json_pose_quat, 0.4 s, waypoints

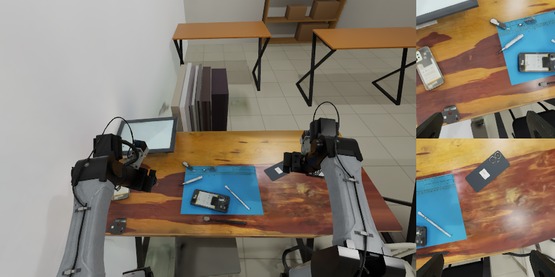R 325 -293 255, 40 -6 -91, -18 -98 -1, 92. L 287 252 262, 48 -11 -87, -23 -97 -1, 92. Camera -67 5 823, 69 3 -72, 2 -100 -3
{"right": {"position": [0.325, -0.293, 0.255], "rotation": [0.012, 0.974, -0.091, 0.206], "gripper": 0.092}, "left": {"position": [0.287, 0.252, 0.262], "rotation": [0.026, 0.961, -0.115, 0.252], "gripper": 0.092}}

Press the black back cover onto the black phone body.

{"right": {"position": [0.412, -0.322, 0.158], "rotation": [0.041, 0.942, -0.304, 0.135]}, "left": {"position": [0.305, 0.194, 0.194], "rotation": [0.122, 0.873, -0.371, 0.292]}}
